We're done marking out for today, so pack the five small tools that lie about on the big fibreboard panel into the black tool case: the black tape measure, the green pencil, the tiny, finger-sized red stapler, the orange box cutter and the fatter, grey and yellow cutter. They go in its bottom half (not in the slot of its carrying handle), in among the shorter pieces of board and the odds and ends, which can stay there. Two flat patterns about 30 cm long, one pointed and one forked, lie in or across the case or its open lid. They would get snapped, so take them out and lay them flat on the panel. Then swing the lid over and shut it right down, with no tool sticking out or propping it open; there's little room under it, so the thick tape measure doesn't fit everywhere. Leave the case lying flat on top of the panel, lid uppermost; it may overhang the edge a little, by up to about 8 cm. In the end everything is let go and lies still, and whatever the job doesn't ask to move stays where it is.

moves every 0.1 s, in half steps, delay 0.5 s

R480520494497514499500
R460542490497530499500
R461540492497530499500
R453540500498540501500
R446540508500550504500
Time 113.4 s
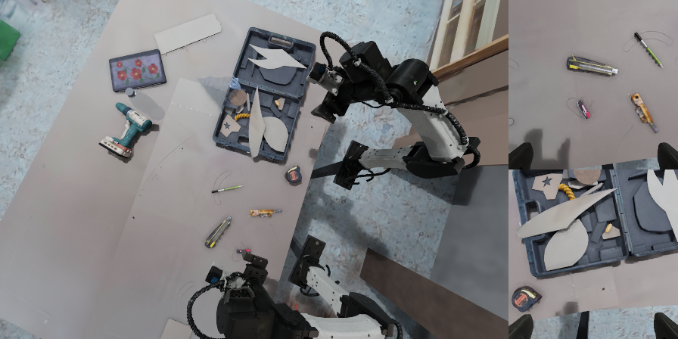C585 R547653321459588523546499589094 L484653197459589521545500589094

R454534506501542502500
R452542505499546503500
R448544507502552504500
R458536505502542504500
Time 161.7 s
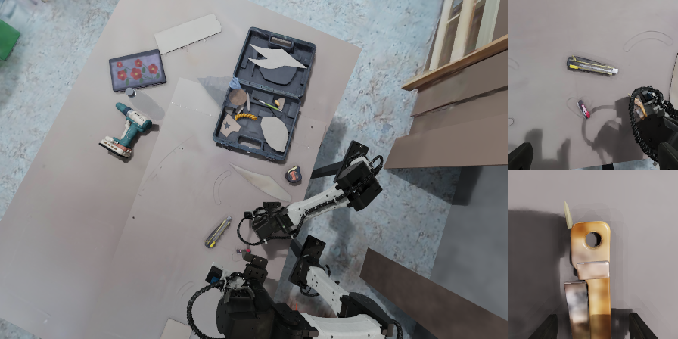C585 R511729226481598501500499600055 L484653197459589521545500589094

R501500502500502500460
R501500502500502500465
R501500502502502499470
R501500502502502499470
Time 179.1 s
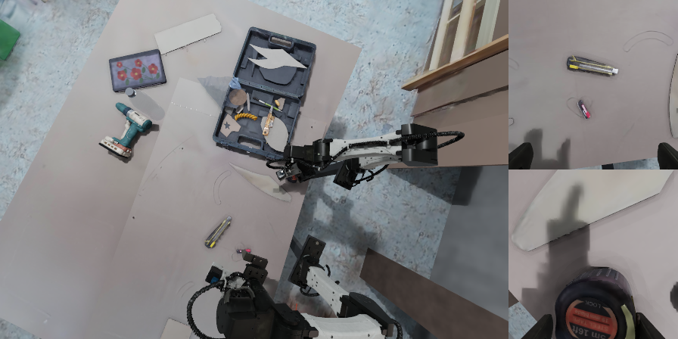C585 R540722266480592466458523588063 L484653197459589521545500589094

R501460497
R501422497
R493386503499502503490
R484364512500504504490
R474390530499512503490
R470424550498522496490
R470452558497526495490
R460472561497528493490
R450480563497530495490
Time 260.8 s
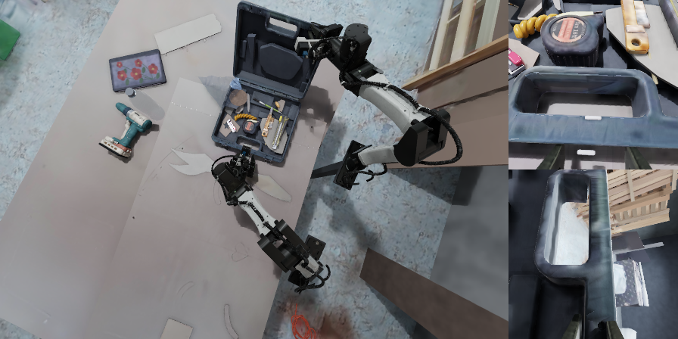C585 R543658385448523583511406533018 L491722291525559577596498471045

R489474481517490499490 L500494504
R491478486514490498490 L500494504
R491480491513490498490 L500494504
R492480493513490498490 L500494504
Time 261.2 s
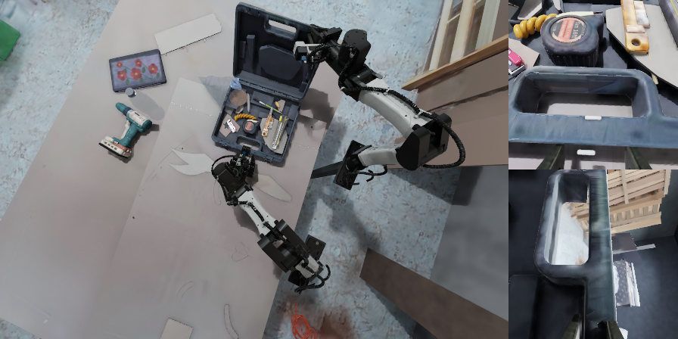C585 R542657382449520584510405528018 L491722291525559577596498471045

R492480493513490498490 L500494504
R494480492513490498490 L498494505
R492482493511490499490 L500494504
R493482494509490500490 L499496503
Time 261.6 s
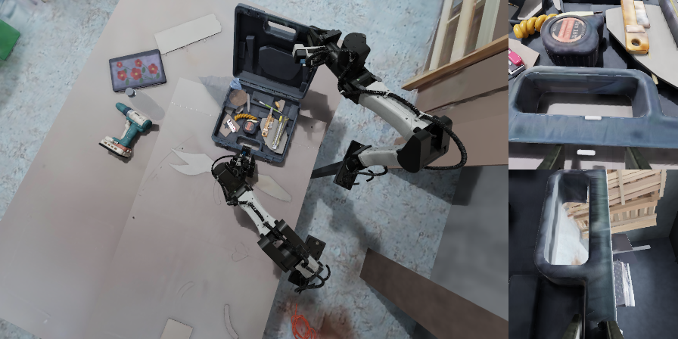C585 R541656381449518584509404526019 L491722291525559577596498471045

R494484496509492500490 L497496504
R496484495507492501490 L496496502
R496486495507492501490 L496496500
R496486495504492500490 L494496501
R496488497504494500490 L493498499
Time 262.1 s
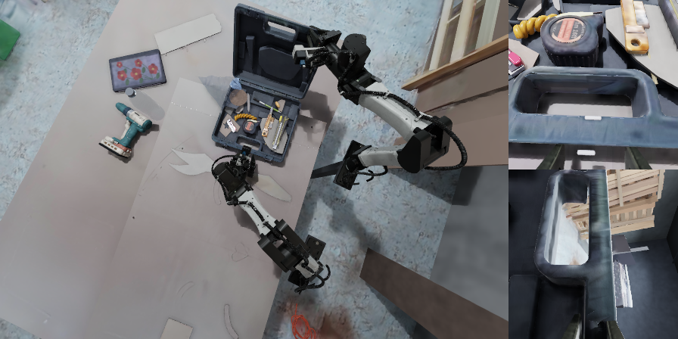C585 R541656380448517584508403524019 L492721291525558577596498470045

R496488497503494501490 L493498499
R496490497503494501490 L492500497
R496490497503494501490 L492500497
R494490496503494501490 L494500496
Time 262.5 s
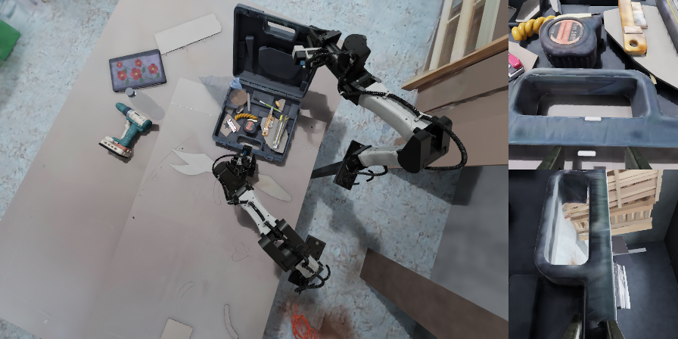C585 R541655380447516584507403523019 L492721292526558577595498470045

R494490496501494502490 L494502496
R496492495 L494502496
R496492495 L496504495
R496492497 L496504495
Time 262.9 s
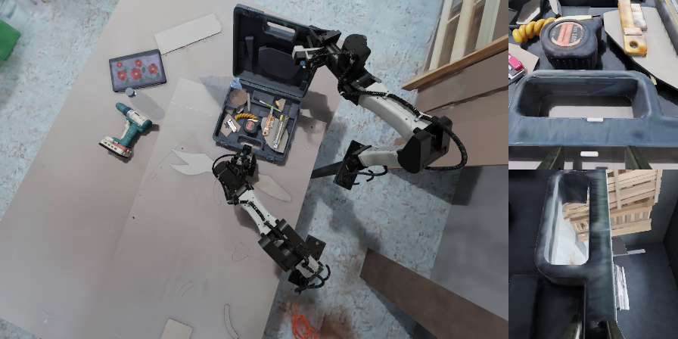C585 R541655380447515583507403522019 L492721292526558577595498470045

R496492497 L496504495
R499494498 L498504496
R499494498 L498504496
R499494498 L501504497
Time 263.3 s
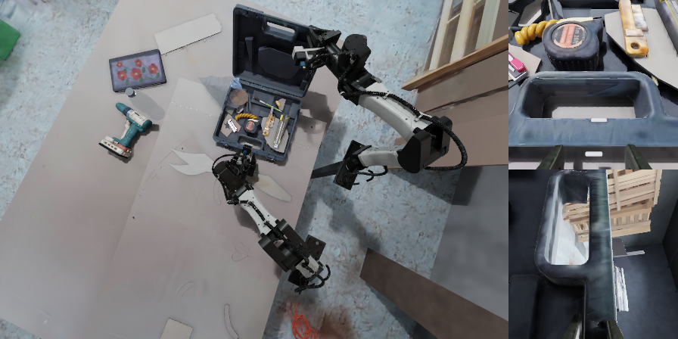C585 R540655380446515583507403522019 L492720292526558578595499470045

R499494498499500503540 L501504497
R499494498499500503540 L501504497
R504500505495506504540 L501504497
R518524518483518506532 L501504497
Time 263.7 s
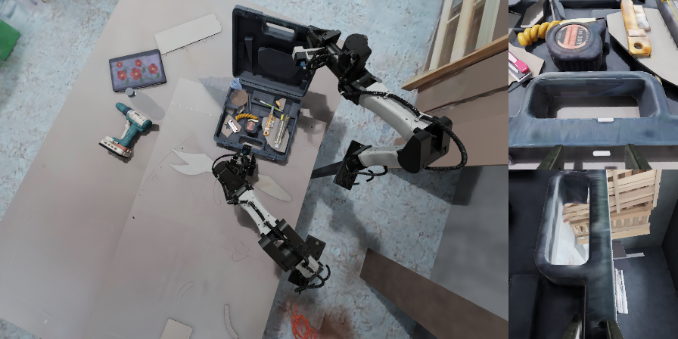C585 R540655380445515582506403522019 L492720292525557578595499470045

R520544524478520504526 L501504497
R520546524478520504510 L501504497
R519546522478520504500 L501504497
R517544521478518504500 L501504497
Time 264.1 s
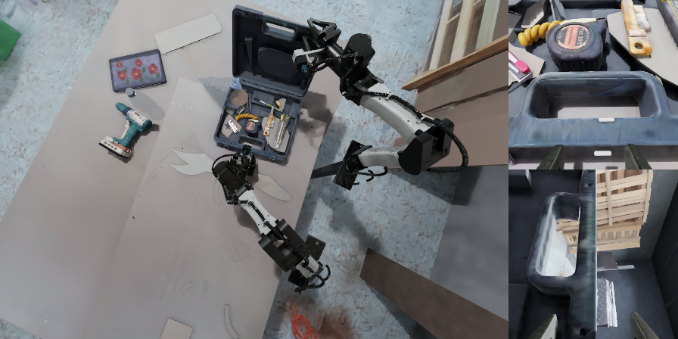C585 R537648377438507578503401512063 L492720292525557578595499470045

R516540519481516502500 L501504497
R515526513487514502500 L501504497
R510510506495508503500 L502504499
R506502504485506505500 L502504499
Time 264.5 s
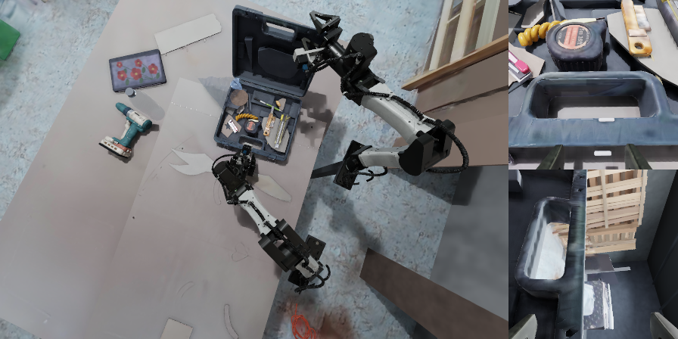C585 R538648377438507578504401513088 L492720292525557578595499470045

R503504501470504507500 L501504497
R500500500459502511500 L501504497
R498502496453500513500 L501504497
R497516495447496514500 L502504499
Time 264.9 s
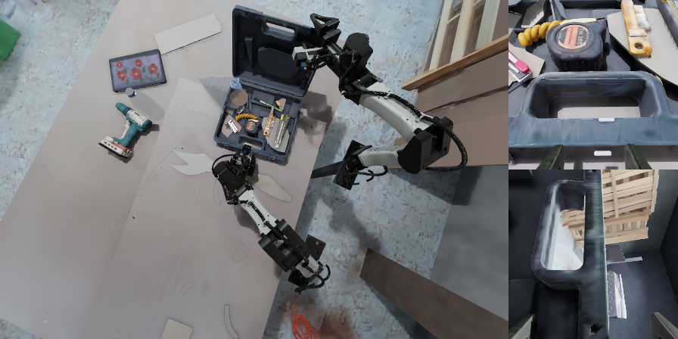C585 R540653379444514581507403521088 L492720292525557578595499470045

R498528492442492514500 L501504497
R495534489441494510500 L501504497
R493534486441496506500
R490532483441498501500 L502504499
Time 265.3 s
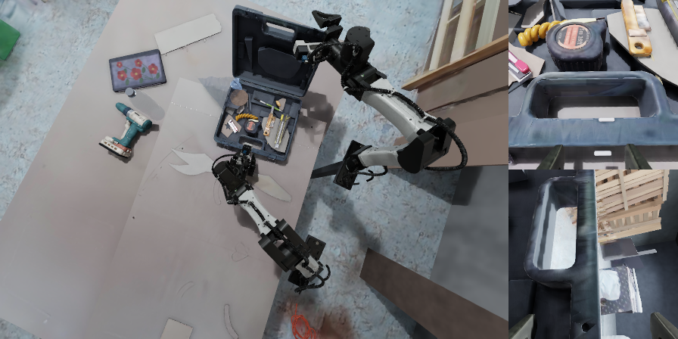C585 R540651380445522581513407535088 L492720292525557578595499470045

R493532481440500500500 L502504499
R496536482439500502500
R499540479437502503500
R499542479435500507500
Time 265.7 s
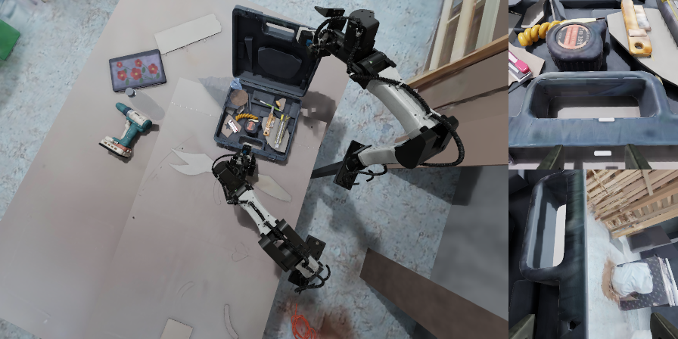C585 R541652382446539575520420556088 L492720292525557578595499470045

R497538475435500509500
R502542472435498513500
R505546469435494513500
R510552469434492516500
